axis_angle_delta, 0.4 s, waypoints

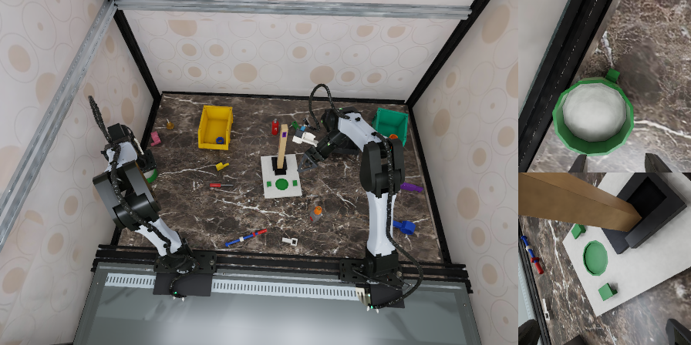R 350 -87 81, -36 61 -71, 65 -37 -66, 94. L 315 489 75, 27 10 -96, 47 -88 4, 43. Camera -156 48 978, 46 3 -89, 5 -100 0

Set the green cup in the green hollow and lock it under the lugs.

right position: 0.0 0.0 0.0; rotation: -0.61 -0.77 -0.19 0.1
left position: -0.3 1.5 0.2; rotation: 0.22 0.63 0.75 4.0; gripper: 4.4
